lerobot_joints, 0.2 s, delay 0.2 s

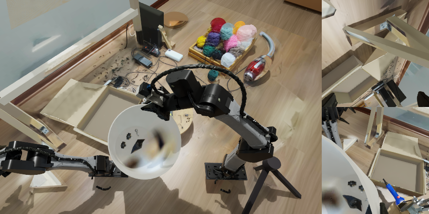R joints 66 94 125 -62 -14 -13, 133 90 560, 11 85 -51, 99 -9 7, 8. L joints 102 124 118 -88 40 -28, 22 727 293, 64 8 -77, 56 64 53, 93. Camera -169 21 1076, 51 2 -86, 2 -100 -1
{"right_j1.pos": 66.2, "right_j2.pos": 94.0, "right_j3.pos": 124.9, "right_j4.pos": -62.4, "right_j5.pos": -14.1, "right_j6.pos": -13.3, "right_grip.pos": 9, "left_j1.pos": 101.9, "left_j2.pos": 123.9, "left_j3.pos": 118.0, "left_j4.pos": -88.1, "left_j5.pos": 39.7, "left_j6.pos": -27.9, "left_grip.pos": 100}

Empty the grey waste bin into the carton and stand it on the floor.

{"right_j1.pos": 73.9, "right_j2.pos": 100.2, "right_j3.pos": 127.1, "right_j4.pos": -32.0, "right_j5.pos": 7.6, "right_j6.pos": -15.2, "right_grip.pos": 0, "left_j1.pos": 102.0, "left_j2.pos": 123.9, "left_j3.pos": 118.0, "left_j4.pos": -88.1, "left_j5.pos": 39.7, "left_j6.pos": -27.9, "left_grip.pos": 100}
